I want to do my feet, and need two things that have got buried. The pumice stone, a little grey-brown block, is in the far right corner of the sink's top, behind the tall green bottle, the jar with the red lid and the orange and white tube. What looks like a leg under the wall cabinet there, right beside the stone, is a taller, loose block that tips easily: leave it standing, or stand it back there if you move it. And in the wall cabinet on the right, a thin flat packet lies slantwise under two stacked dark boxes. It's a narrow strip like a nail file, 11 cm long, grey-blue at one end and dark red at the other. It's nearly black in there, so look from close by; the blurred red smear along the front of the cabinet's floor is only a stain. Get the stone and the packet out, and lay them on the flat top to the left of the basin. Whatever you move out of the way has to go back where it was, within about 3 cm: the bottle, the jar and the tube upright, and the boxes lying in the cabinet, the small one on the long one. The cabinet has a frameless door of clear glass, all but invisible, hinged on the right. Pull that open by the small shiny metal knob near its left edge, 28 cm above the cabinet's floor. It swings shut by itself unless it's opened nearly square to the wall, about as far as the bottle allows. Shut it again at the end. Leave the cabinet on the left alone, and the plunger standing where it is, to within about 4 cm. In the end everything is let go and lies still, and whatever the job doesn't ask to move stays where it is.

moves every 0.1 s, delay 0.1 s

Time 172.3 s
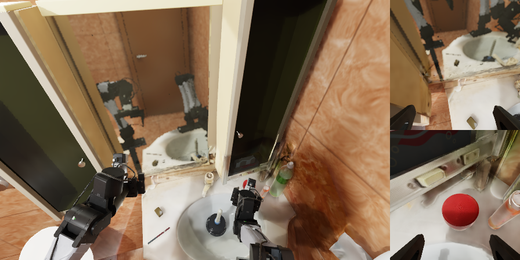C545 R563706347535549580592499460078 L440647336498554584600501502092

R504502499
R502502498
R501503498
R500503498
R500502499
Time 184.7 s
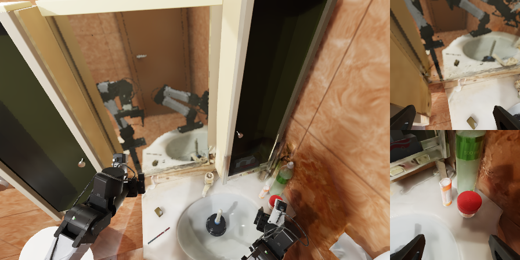C545 R580694317536548580591499459076 L440647336498554584600501502092

done
